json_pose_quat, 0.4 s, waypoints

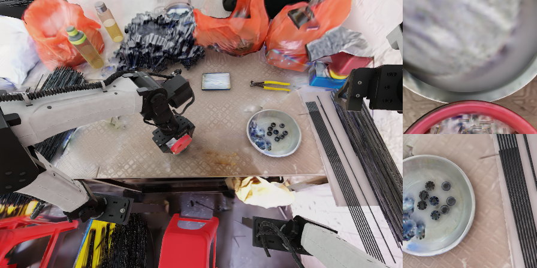R 279 -348 306, 47 -1 -88, 0 -100 2, 94. L 232 58 70, -16 -20 -97, 75 -66 1, 77. Camera 42 -73 593, 40 11 -91, 13 -99 -6
{"right": {"position": [0.279, -0.348, 0.306], "rotation": [0.007, 0.970, 0.004, 0.244], "gripper": 0.094}, "left": {"position": [0.232, 0.058, 0.070], "rotation": [0.058, 0.903, 0.410, -0.114], "gripper": 0.077}}

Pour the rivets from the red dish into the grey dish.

{"left": {"position": [0.228, 0.062, 0.070], "rotation": [0.051, 0.903, 0.409, -0.118], "gripper": 0.035}}
